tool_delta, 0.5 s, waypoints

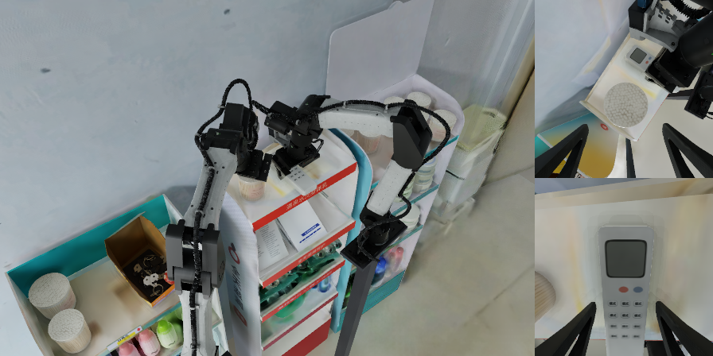R 66 944 914, -14 98 17, 80 1 61, 76. L -55 836 817, 15 83 53, 96 0 -28, 93. Camera 1097, 0 73 68, 100 0 0

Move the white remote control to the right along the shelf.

R500500500500500500460 L500500498500500500501
